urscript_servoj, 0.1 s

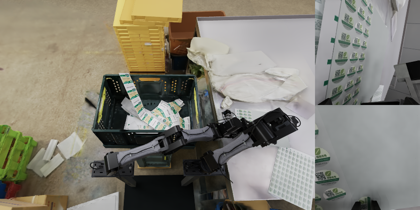R joints -67 120 74 -43 2 -48, 144 -565 20, -1 -1 -100, -33 -94 1, 13. L joints -73 172 147 2 -1 -90, 216 -489 51, 27 -87 -41, 11 -39 91, 80. Camera -158 1 1008, 48 0 -88, -1 -100 -1
servoj([-1.1672, 2.0877, 1.2883, -0.7578, 0.0296, -0.8311]) # right
rq_move(220) # right
servoj([-1.2784, 3.0038, 2.5612, 0.0341, -0.0180, -1.5761]) # left
rq_move(33) # left

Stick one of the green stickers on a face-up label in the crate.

servoj([-1.1678, 2.0724, 1.2784, -0.7594, 0.0146, -0.8313]) # right
rq_move(227) # right
servoj([-1.2765, 3.0199, 2.5644, 0.0238, -0.0049, -1.5764]) # left
